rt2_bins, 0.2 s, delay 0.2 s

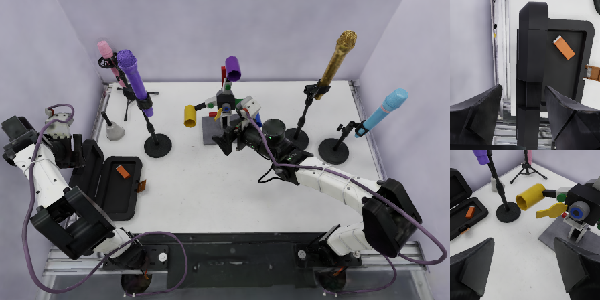R 325 19 261, 63 77 -12, 76 -64 -11, 80. L 261 496 193, 54 4 -84, 4 -100 -2, 60. Camera -157 12 948, 51 1 -86, -1 -100 -1

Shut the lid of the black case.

0 128 128 128 128 128 128 34 128 128 128 128 127 128 89
